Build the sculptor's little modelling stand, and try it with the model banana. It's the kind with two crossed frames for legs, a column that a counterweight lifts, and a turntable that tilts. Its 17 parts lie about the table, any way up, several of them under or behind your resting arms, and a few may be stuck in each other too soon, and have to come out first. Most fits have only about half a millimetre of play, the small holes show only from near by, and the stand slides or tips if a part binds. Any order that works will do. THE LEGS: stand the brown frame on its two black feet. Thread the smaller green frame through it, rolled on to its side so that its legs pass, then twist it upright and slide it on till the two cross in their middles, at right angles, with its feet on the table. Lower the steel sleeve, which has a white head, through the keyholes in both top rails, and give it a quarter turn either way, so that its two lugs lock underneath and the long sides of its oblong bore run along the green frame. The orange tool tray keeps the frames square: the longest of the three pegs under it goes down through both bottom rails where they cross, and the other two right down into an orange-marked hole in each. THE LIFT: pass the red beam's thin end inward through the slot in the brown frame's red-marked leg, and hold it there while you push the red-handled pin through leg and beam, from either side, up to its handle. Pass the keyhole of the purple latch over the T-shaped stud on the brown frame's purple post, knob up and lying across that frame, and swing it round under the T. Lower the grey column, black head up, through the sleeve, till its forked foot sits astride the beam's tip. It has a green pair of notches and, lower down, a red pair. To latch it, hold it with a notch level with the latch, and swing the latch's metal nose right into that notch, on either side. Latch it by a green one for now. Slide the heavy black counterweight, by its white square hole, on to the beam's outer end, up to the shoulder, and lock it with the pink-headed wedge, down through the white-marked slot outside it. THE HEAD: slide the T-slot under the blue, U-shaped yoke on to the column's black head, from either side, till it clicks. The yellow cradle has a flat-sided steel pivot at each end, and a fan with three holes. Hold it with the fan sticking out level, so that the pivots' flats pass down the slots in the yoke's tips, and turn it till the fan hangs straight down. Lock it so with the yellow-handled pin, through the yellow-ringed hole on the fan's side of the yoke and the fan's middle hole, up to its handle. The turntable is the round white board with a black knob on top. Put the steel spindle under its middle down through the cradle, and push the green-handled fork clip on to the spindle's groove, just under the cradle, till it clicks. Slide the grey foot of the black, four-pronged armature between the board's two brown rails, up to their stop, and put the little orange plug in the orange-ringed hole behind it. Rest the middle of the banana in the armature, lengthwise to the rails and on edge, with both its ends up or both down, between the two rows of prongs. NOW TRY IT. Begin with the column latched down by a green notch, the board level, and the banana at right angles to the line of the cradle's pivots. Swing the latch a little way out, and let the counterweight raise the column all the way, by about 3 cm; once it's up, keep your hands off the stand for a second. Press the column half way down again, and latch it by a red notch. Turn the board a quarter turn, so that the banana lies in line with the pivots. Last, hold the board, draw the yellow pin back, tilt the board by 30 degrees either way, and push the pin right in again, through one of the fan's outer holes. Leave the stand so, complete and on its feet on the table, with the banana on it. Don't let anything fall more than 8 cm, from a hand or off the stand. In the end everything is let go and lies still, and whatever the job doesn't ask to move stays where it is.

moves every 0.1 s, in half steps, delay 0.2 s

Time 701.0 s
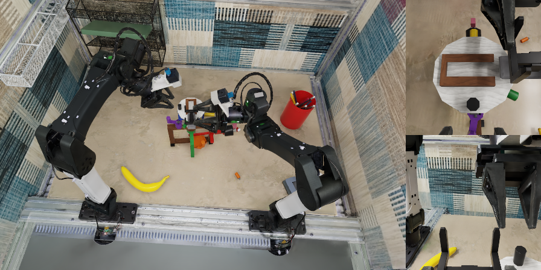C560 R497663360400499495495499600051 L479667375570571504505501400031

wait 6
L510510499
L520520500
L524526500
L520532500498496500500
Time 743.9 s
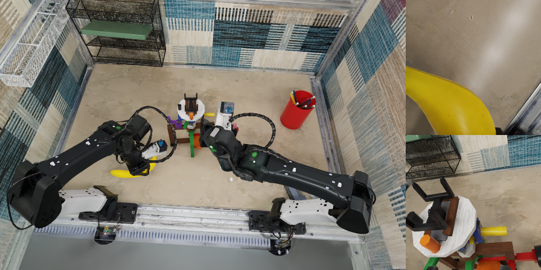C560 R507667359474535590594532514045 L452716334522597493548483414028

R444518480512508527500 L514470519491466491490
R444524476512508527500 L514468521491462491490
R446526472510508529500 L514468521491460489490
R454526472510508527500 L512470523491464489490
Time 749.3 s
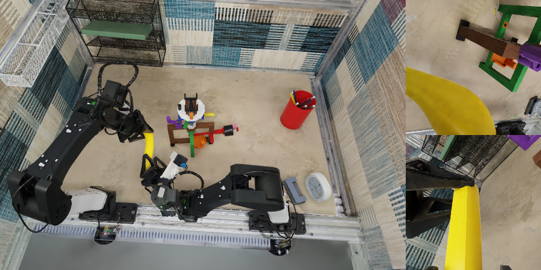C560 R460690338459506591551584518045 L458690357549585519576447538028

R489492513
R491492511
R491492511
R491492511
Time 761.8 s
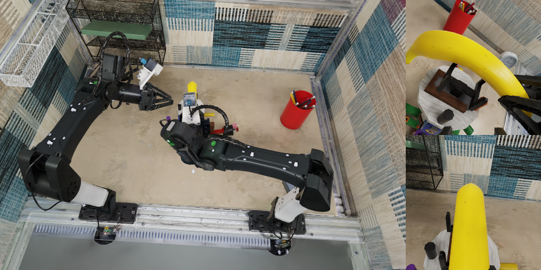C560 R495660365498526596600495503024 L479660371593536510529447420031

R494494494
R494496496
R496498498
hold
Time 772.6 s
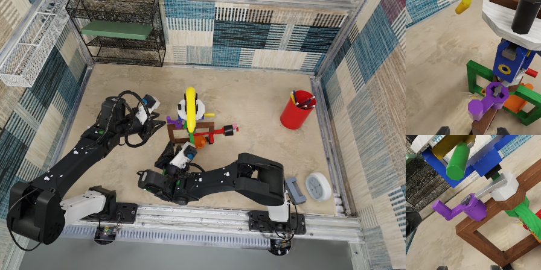C560 R480696353502515599577563489030 L468689373571546554561499421035

R500496500
R500496500
R500496500 L511508507
R500496500 L521514514498502500500
R500496500 L526516520
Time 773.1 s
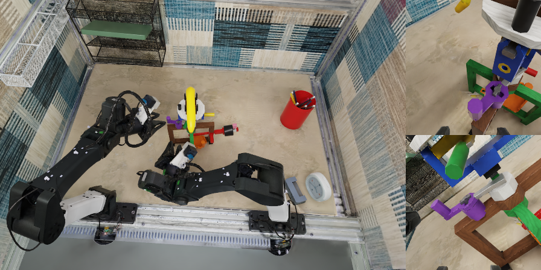C560 R480696353503515599577562489030 L468689373571546553561499420035

R500496500 L522508524
R500496500 L516494525508496497500
R500496500 L514488523510496497500
R500496500 L514488523508494497500
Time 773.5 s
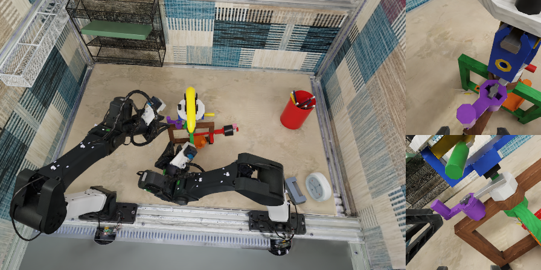C560 R480696353503515599577562489030 L471694373571550549558496419035

R500496500 L514490523508494497500
R500496500 L512490523506494498500
L510488523508496495500
L508484521508496495500
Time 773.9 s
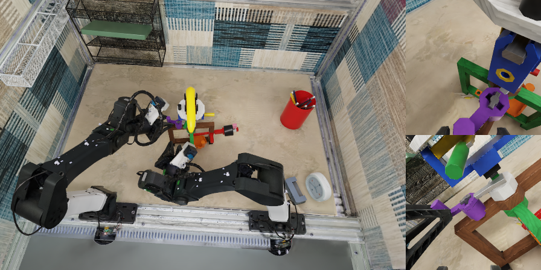C560 R480696353503515599577562489030 L473696375571550550558497419035

L505482518508496495500
L503480514508496495500
L503480514506496496500
L503482512506496498500
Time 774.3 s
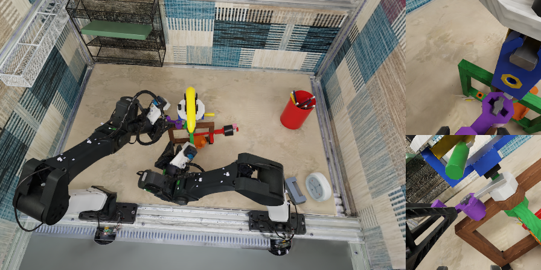C560 R480696353503515599577563489030 L474696376571549550559498419035

L503482512506496498500
L503484510506498498500
L501484510
L501486508
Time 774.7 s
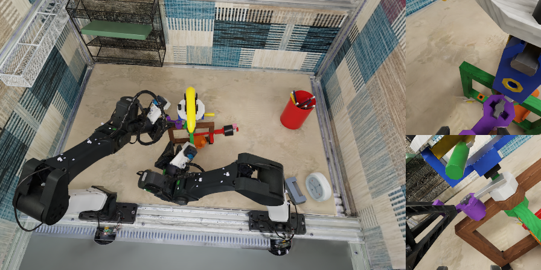C560 R480696353503515599577563489030 L475696377571549551559498420035

L500490506
L500492504
L500496502
hold
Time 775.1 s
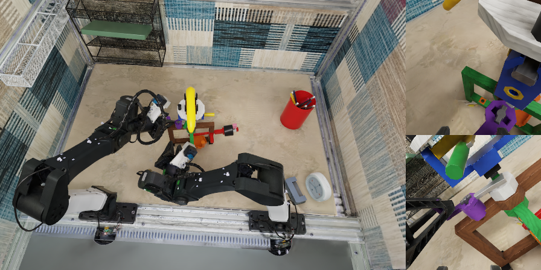C560 R480696353503515599577563489030 L475694377571547552560499420035

hold
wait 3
L500502498498500500465
L500502498498500500465
L500502498500500500486
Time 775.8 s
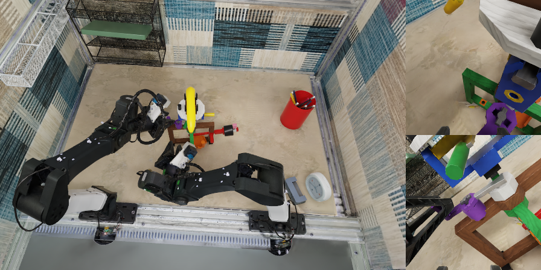C560 R480696353503515599577563489030 L475694378571547552560499420025

L500502498498500500488
L500502498498500500488
L500502498498500500488
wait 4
L500502500498500502490
L500502500498500506490
L498502500498498504490
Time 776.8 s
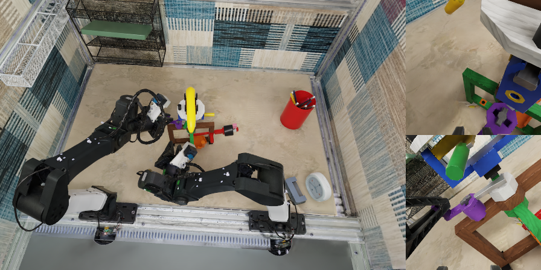C560 R480696353503515599577563489030 L475694378571547552560499420013

L496500500500494504490
L496500498500490502490
L496502498500488502490
L496502498502488502490
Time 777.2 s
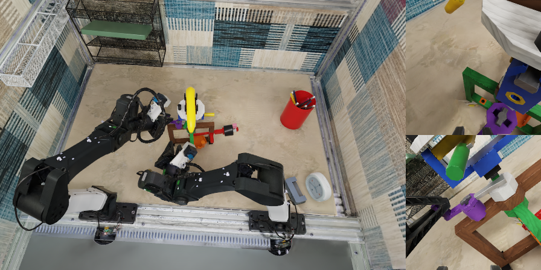C560 R480696353503515599577563489030 L475694378570548552560498420013

L494502498502488502490
L494502496502488500490
L494502496502486500490
L494502496502488500490
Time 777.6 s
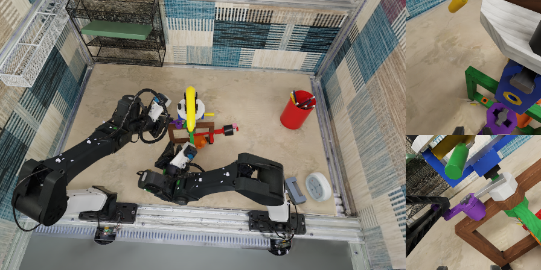C560 R480696353503515599577563489030 L475694378567549555564499423013

L494502500504490500490
L494502502504494500490
L494502500504494500490
L494502500504496500490
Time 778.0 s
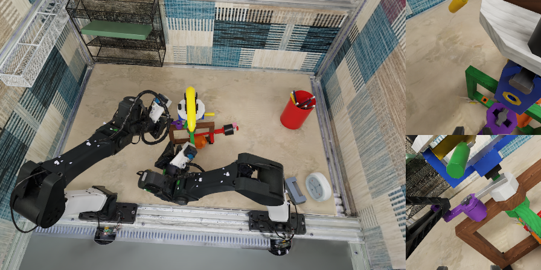C560 R480696353503515599577563489030 L475694377566550556566498425013

L494502502
L496502502
L496502502
L496500502
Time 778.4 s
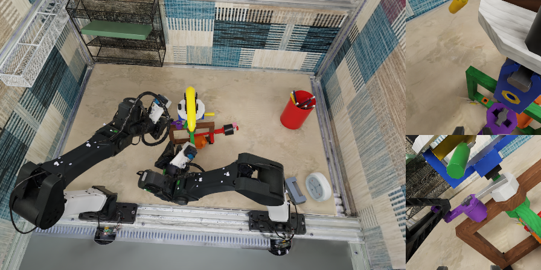C560 R480696353503515599577563489030 L475694377566549557566499425013

L496502502
hold
L498502500500498500514
L498500500500500500513
L498500500500500500511
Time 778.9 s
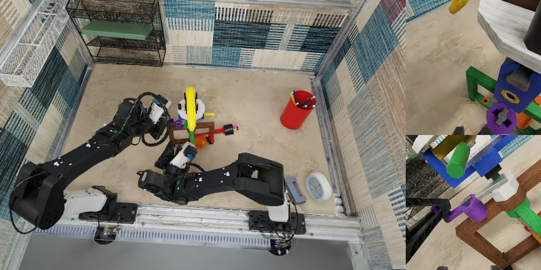C560 R480696353503515599577563489030 L475694377565549558567499425014

L504496496
L504496496
L504496496
L504494494505506492500
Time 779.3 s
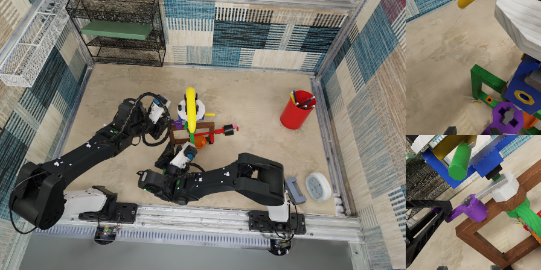C560 R480696353503515599577563489030 L474694377563549560568500427025

L502494494513506485500
L500492496518506478500
L502486500524506474500
L504474504528506472500
L506468504530506470500
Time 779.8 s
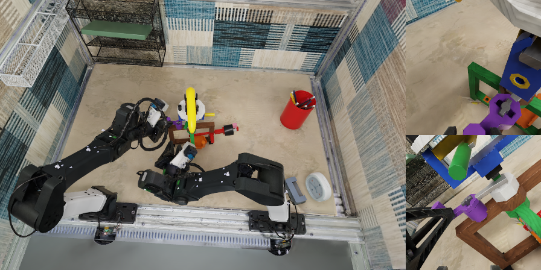C560 R480696353503515599577563489030 L473696376567544560567499426025

L506464506524504476500
L508466505517504485500
L509472507511502491500
L504484504506502494500
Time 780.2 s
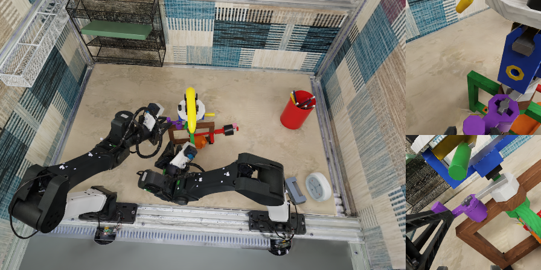C560 R480696353503515599577563489030 L473695375572530563566499425025

L504492502
L504496502
hold
L500504500
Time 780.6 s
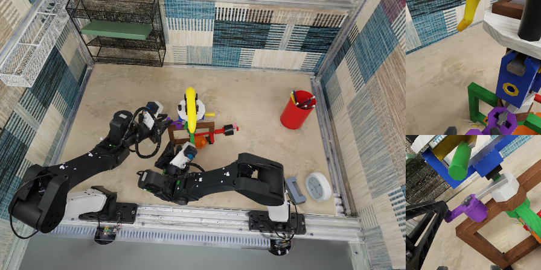C560 R480696353503515599577563489030 L474692376573525564566500425025

L500506500
L500506502
L500506500
L498504500
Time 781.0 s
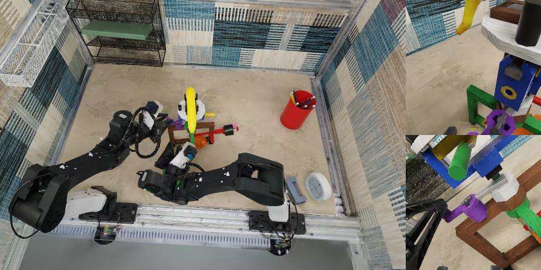C560 R480696353503515599577563489030 L474692376573524563565500424025

hold
hold
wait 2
L500500498500500502475
L500500500500500500475
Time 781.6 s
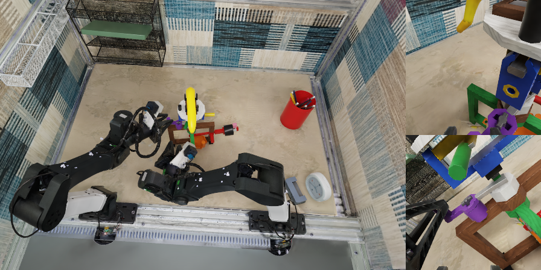C560 R480696353503515599577563489030 L474693376573525563566500424025

L500500500500500500487
L500500500500500500488
L500500500500500500488
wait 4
L500500500502504502490
L500500500502506504490
L500500502502510504490
L502500504502514504490
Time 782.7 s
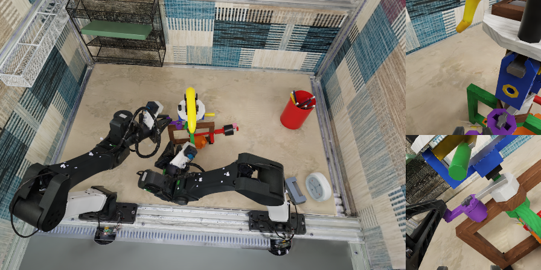C560 R480696353503515599577563489030 L474693376573525563565500424013

L502500506502516504490
L504500506502516504490
L504500506502516504490
L504502506502516504490
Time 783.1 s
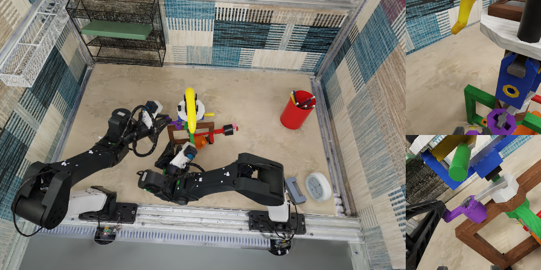C560 R480696353503515599577563489030 L474693376577524559561500420013

L505502508500518504490
L505502508500518504490
L504502506500518504490
L504502506500518504490
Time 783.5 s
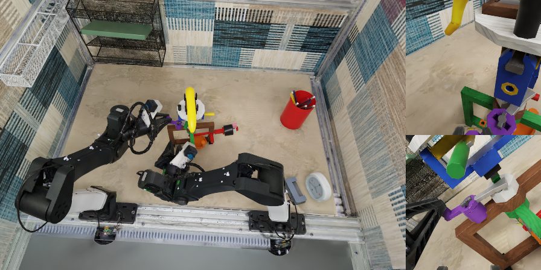C560 R480696353503515599577563489030 L474693377581524553554501416013

L504502506500518504490
L504502506500518504490
L504502506500514504490
L502502504500508504490
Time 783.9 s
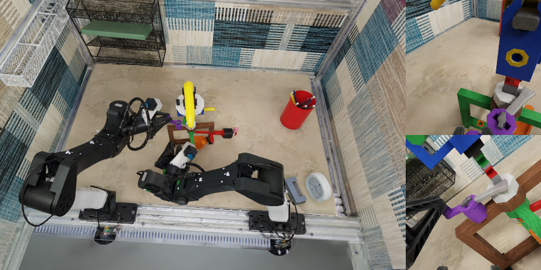C560 R480696353503515599577563489030 L475692378586524546547501412013

L502502504
L502502504
L502502504
L502502504
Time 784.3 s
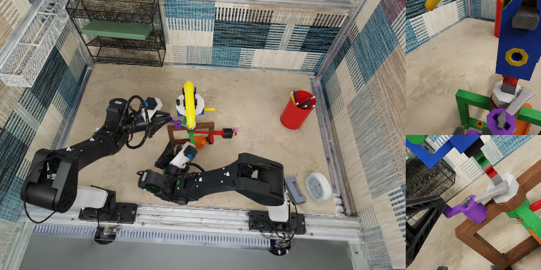C560 R480696353503515599577563489030 L475692378587524543544502410013

hold
hold
hold
hold
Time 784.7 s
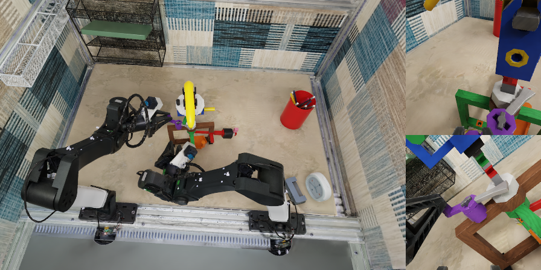C560 R480696353503515599577563489030 L475692378587525542543502410013

hold
L500502500500500500521
L498502500500500500521
L498500500500500500517
L498494498
L498492498
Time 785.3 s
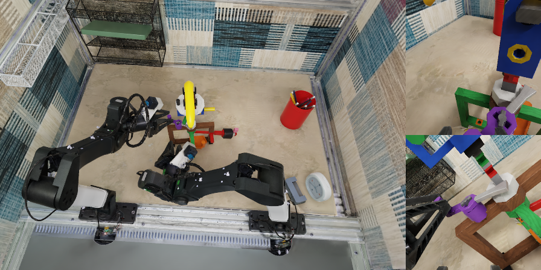C560 R480696353503515599577563489030 L475693378587526542543501410032

L498492498
L489488493
L479486490
L471484484
L470488478
L476496474
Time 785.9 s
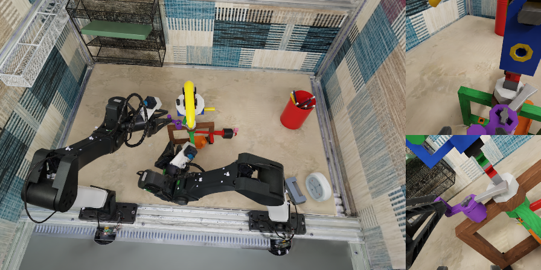C560 R480696353503515599577563489030 L473692379587526543544502410032

L482504473496506498500
L484508473494506498500
L486508475494504498500
L486506475496504498500
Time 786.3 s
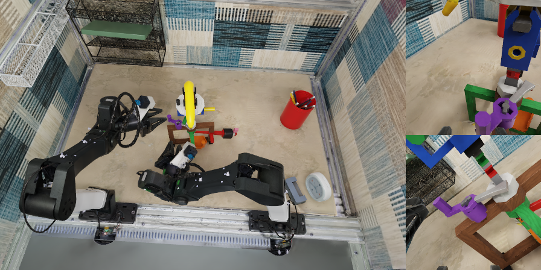C560 R480696353503515599577563489030 L469689377586524544545504411032

L486504475
L488506479496504498500
L495508482496506498500
L499508484496506498500
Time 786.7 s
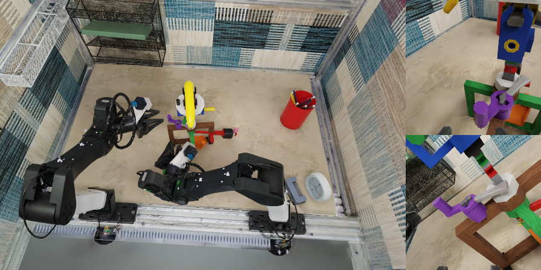C560 R480696353503515599577563489030 L466689376586524544545504411033

L501508486496504498500
L499508488
L499508488
L499506490
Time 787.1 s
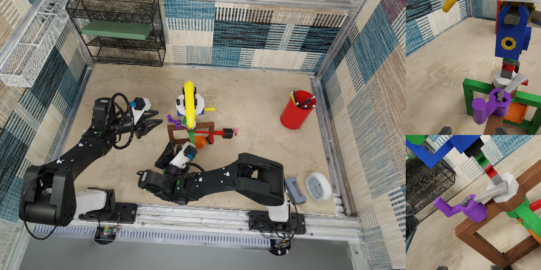C560 R480696353503515599577563489030 L466689375587525543544503410033

L500502494
hold
hold
hold
